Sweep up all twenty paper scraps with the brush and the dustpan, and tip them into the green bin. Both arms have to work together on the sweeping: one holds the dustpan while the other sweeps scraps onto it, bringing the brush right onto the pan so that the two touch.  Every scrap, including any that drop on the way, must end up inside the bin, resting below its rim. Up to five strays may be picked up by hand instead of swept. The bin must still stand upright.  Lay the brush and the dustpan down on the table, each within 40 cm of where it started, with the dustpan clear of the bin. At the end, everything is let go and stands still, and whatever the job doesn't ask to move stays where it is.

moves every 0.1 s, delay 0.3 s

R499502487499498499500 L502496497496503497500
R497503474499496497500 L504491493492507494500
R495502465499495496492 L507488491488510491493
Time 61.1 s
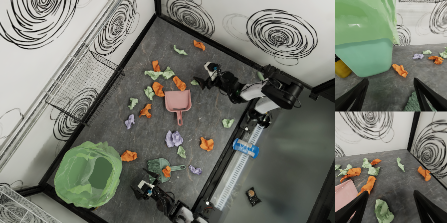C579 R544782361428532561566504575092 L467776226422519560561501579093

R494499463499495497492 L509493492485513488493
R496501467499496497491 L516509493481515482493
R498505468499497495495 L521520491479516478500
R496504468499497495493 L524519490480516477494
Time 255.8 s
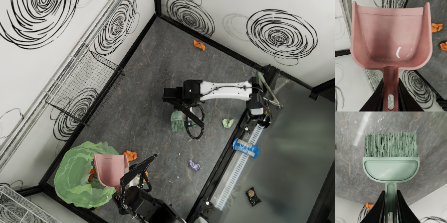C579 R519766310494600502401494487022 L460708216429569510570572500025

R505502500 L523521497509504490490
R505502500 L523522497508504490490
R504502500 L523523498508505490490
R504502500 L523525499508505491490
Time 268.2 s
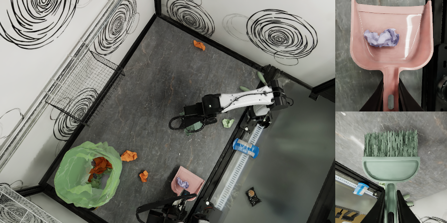C579 R546768300509600503479498598022 L514794197521592533585500448025

R492495532499528501490 L497486531509501495490
R493495532499528501490 L495488534508500496490
R493496532500528501490 L491489537508499498490
R493496532500528501490 L487489538508498500490
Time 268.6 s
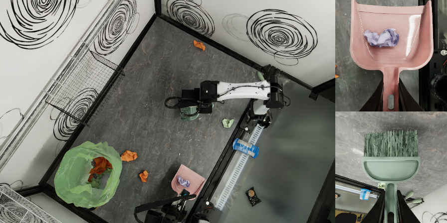C579 R544768312509600501507498600022 L514789200525590537585498447025

R493496533500528501490 L486489539508498500490
R493496533500528501490 L486489539508498500490
R492496533501528502490 L487489539508499499490
R492497533501527504490 L487489539509499499490
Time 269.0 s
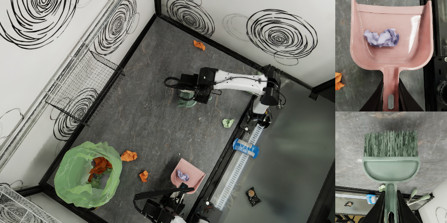C579 R543768322509600499532498595022 L513789207527589536583497445025

R492497533502528504490 L488489539509499499490
R491497534503528505490 L488489539509500499490
R490498534503528505490 L489488540508500499490
R490498535504528505490 L489488540508500499490
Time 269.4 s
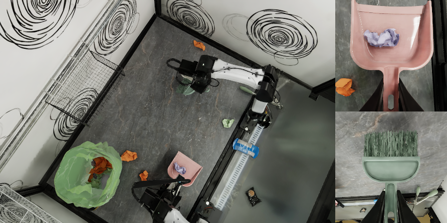C579 R542769335508600498560497580022 L509788216527589537583498444025

R491498536504529505490 L489488540508500499490
R491498537505529504490 L490488539508500499490
R492497538506529504490 L490488539508501499490
R492497538507528503490 L491488539508501499490
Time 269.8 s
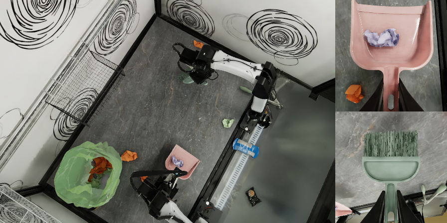C579 R542769345506600498580497560022 L505787225528589537582498443025

R493497538508529502490 L491488539508501499490
R494498538508529502490 L492488539508501499490
R495498537507529501490 L492488538508501499490
R496498537507530501490 L492488538508502498490
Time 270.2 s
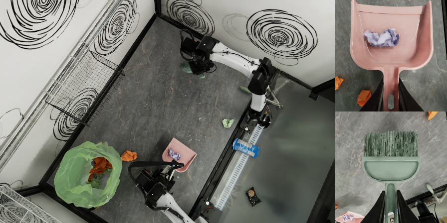C579 R541770356504600499593497536022 L502787233528589537582499443025

R495499537508530501490 L492488538508502498490
R495501534509530500490 L493488538507502498490
R495503533510529500490 L498488530507502498490
R494504533511529499490 L501489521507501498490
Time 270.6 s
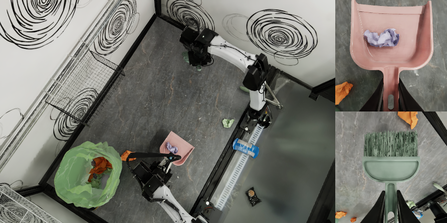C579 R539771366504600503600496508022 L498786241528588538581500442025

R495504533511530499490 L503490514507501497490
R495503533511530498490 L503491513507501497490
R499501524509523498490 L503491513507501497490
R501500521508519498490 L503491513507501498490
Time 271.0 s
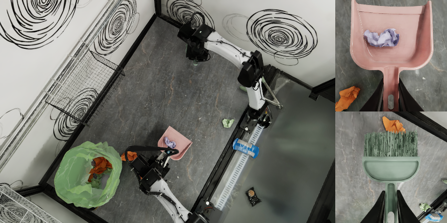C579 R538773374506600507598495481022 L496785246528588538581500441025

R502499518507517498490 L503491512507501498490
R500498519508516498490 L503491512507501498490
R501499518507514498490 L503491513507501498490
R502499514506512497490 L503491512507501498490
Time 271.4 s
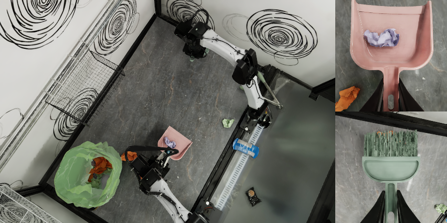C579 R536776380510599511592495461022 L496785247528588538581500441025

R503498511505508498490 L503493510506501498490
R502497508504504499490 L503495508504501498490
R502497506503502499490 L503497505503501498490
R502497506503501499490 L503497504503501498490
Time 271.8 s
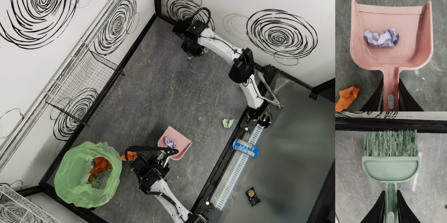C579 R534777384511598514587497450022 L496785247528588538581500442025

R502497505503501499490 L503497504503501498490
R502497506503501499490 L503497505503501498490
R502497505503501499490 L504497506503501498490
R503497505503501499490 L504497506503501498490
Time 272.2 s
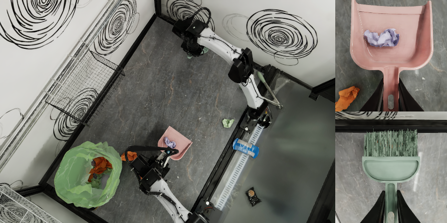C579 R534777384512598514586497449022 L496785246528588538581500442025

R503497505503501499490 L504497506504501498490
R503497505503501499490 L503497506503501498490
R503497505503501499490 L503497506503501498490
R503497505503501499490 L504497506504501498490
R503497505503501499490 L503497506504501498490
R503497505503501499490 L503497506504501499490
R503497505503501499490 L504497507504502499490
R502497504 L504497506504501498490
R501498502 L503497506504501498490
R500498501 L503497506504501499490
R499498501 L504497507504501499490
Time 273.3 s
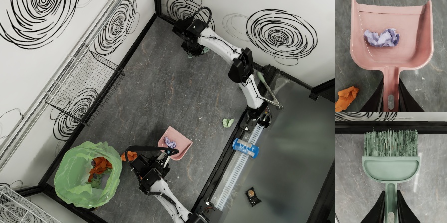C579 R535777385513598515586497449022 L497785246528588538581499442025

R499498500 L504497507504502499490
R499497500 L503497506504501498490
R499498500 L503497506504501499490
R499498500 L503497506504501499490
R499498500 L504497506504501499490
R499497500 L503497506504501498490
R499498500 L503497506504501499490
R499504503494500506490 L503497506504501499490
R499510507487500511490 L503496507504501499490
R499515507483500514490 L503497506504501499490
R497520505481498514490 L503497507504501499490
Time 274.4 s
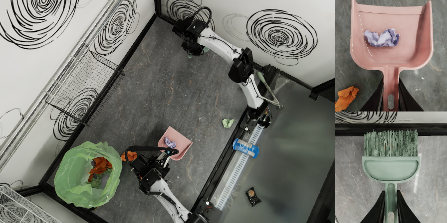C579 R535777386513598515585497448022 L497786246528588538581499442025

R488513493485496513490 L503497506504501499490
R481503482489496511490 L503497506504501499490
R475493469492494510490 L503496506504501499490
R475488460491494509490 L503497506504501499490
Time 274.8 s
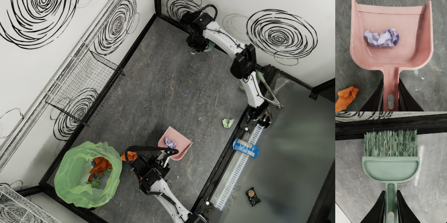C579 R540780390505600503583498444022 L497786246528588538581499442025

R480483453490489509490 L503497507504501499490
R485476450489485510490 L503496506504501499490
R493475449489480510490 L503497506504501499490
R496476449489476510490 L503497506504501499490
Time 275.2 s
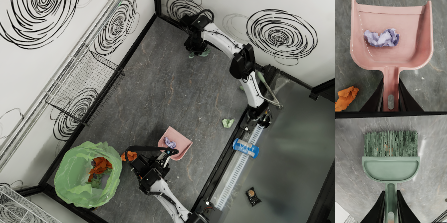C579 R535783384500600494585497448022 L497786246528588538581499442025

R500482447491474508490 L503497507504501499490
R502487446494472507490 L503497506504501499490
R505490447496472506490 L503497506504501499490
R506490451499472506490 L503497506504501499490
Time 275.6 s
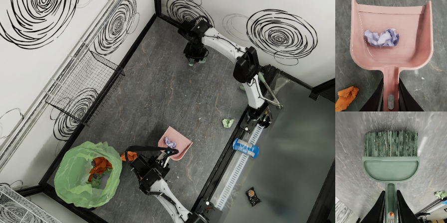C579 R534779371497599485593497463022 L497786246528588538581499442025

R508491454500473507490 L503497506504501499490
R510493455500474506490 L503497506504501499490
R508493455499480506490 L503496506504501499490
R505494456499486505490 L502496506503501498490
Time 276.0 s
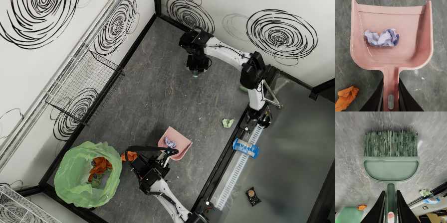C579 R539779355502598481599496488022 L497786246528588538581499442025

R503495455498491505490 L502496505503501498490
R502495453497495505490 L502496504503501499490
R501495452496498505490 L502496504
R500494451496500505490 L502497504
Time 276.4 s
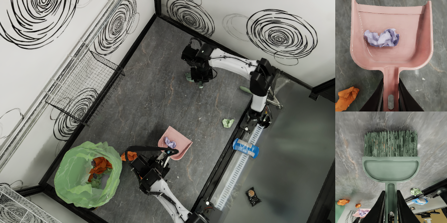C579 R543778341504598482600497507022 L497786247528588539581500442025

R499495450496501504490 L501497504
R500495449495502503490 L501497504
R501496449495503503490 L502497503
R503496449495503502490 L502497503
